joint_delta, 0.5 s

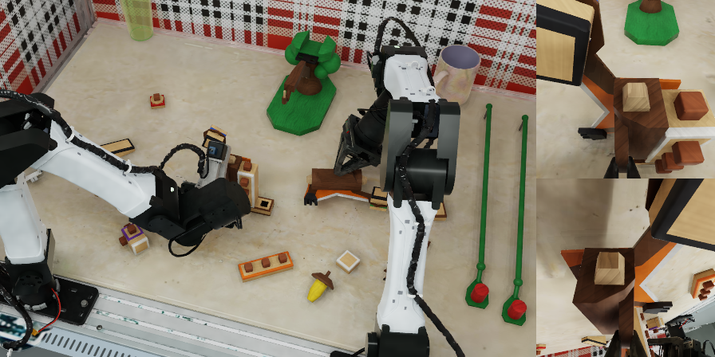R joints 11 127 108 -85 -29 87, 353 -151 90, -30 43 -85, -95 -23 21, 8. L joints -66 94 42 -4 -52 -49, 257 50 78, 87 0 -50, 0 -100 0, 8. Camera -397 -216 952, 62 17 -77, 27 -96 0

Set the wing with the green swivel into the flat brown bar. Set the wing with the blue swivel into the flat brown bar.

R500500500500500500492 L500518485502520497492
